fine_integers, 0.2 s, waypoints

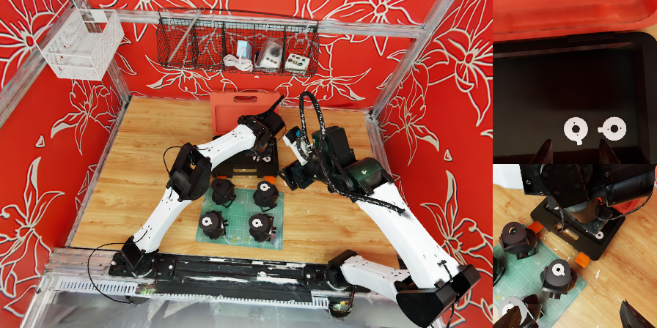R 246 -131 271, 51 44 -74, 65 -76 0, 78. L 443 -36 59, 40 0 -92, -2 -100 -1, 37. Camera -153 -9 897, 54 1 -84, 6 -100 2
24577,-13086,27131,-25468,-9472,-9875,7787,44289,-3598,5949,-30718,344,-6428,3700

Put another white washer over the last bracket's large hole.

24572,-13076,27111,-25466,-9479,-9873,7766,44377,-3884,6001,-30785,397,-6505,3826
